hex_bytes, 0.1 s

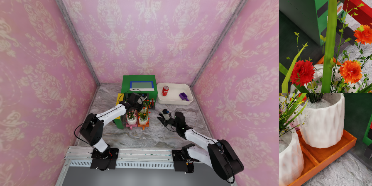R 166 767 363, -73 37 57, 62 1 78, 31. L 19 741 457, 49 73 48, 70 0 -71, 20. Camera 889, 0 78 63, 100 0 0

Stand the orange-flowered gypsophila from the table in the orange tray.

800800800800800800ADC7ED8008187FE7ED7FED2D
